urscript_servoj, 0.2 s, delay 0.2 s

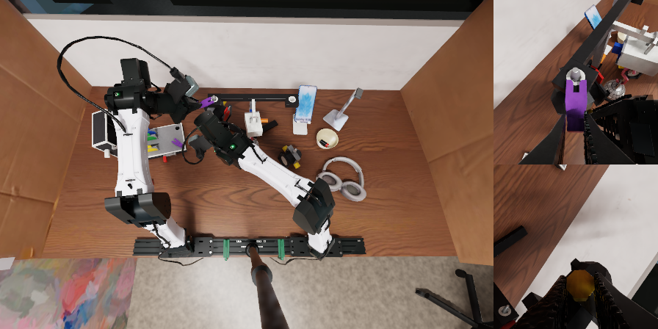R joints 50 117 106 -26 21 -99, 421 153 241, 76 33 -57, 31 59 75, 22. L joints 6 108 119 -73 46 54, 432 184 329, 43 -66 -61, -85 -53 -2, 13. Camera 26 39 902, 33 -2 -94, 0 -100 2
servoj([0.8786, 2.0425, 1.8459, -0.4529, 0.3733, -1.7251]) # right
rq_move(193) # right
servoj([0.1101, 1.8779, 2.0831, -1.2717, 0.8077, 0.9375]) # left
rq_move(217) # left

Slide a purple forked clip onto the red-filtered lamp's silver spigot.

servoj([0.8787, 2.0382, 1.8477, -0.4529, 0.3742, -1.7251]) # right
rq_move(255) # right
servoj([0.0907, 1.9199, 2.1355, -1.2786, 0.8069, 0.9321]) # left
rq_move(255) # left
